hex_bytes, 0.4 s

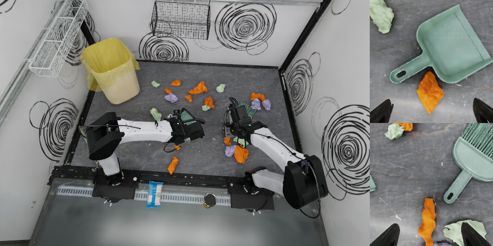R 227 858 440, -6 87 49, 99 0 12, 72. L -26 856 404, -4 87 49, 100 0 7, 93. Camera 945, 1 88 48, 100 -1 0

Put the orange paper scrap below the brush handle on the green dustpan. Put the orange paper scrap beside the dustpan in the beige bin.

6D67C19DE91F7646273C465E8409ED8B28225DF000
